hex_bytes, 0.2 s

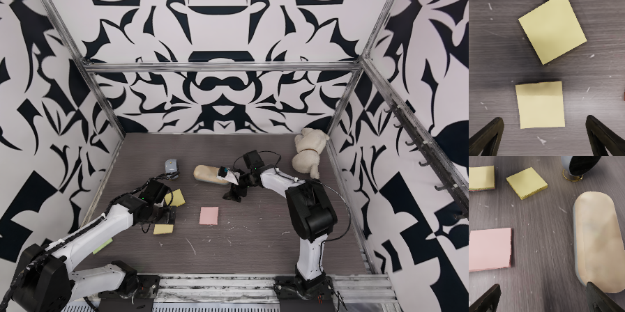R -34 814 476, -73 68 11, 13 -2 99, 89. L -288 820 351, -2 95 30, 100 2 0, 89. Camera 901, 0 78 62, 100 0 0

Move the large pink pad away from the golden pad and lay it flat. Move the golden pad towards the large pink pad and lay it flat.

8776B28608336C27C600078C7DD8AC7FB7ED7EE000
